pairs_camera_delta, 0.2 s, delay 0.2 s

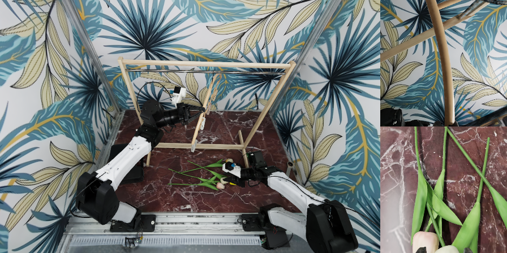R 182 258 811, -76 29 59, 19 -76 62, 30. L 44 -62 606, 98 -22 1, -4 -21 -98, 7. Camera 879, 2 -62 -78

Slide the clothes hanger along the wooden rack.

R: position x=+0 y=+0 z=+0 rotation rx=+0.1 ry=+0.0 rz=-0.1 grip=+1 | L: position x=+18 y=+1 z=-5 rotation rx=+0.6 ry=-3.2 rz=-4.4 grip=-6
